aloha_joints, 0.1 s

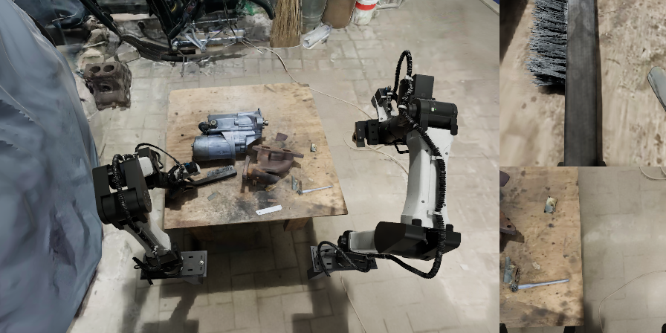R joints -12 78 98 -85 -5 -12, 277 -326 294, 44 -1 -90, 1 -100 1, 94. L joints 15 101 47 -37 44 89, 279 232 14, 16 -68 -71, -96 -27 3, 17. Camera -142 49 900, 48 -3 -87, -4 -100 1
[0.259, 1.769, 0.814, -0.642, 0.775, 1.557, 0.18, -0.214, 1.365, 1.716, -1.476, -0.088, -0.213, 1.00]

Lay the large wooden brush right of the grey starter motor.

[0.255, 1.679, 0.884, -0.784, 0.776, 1.554, 0.00, -0.129, 1.314, 1.619, -1.402, -0.139, -0.286, 1.00]
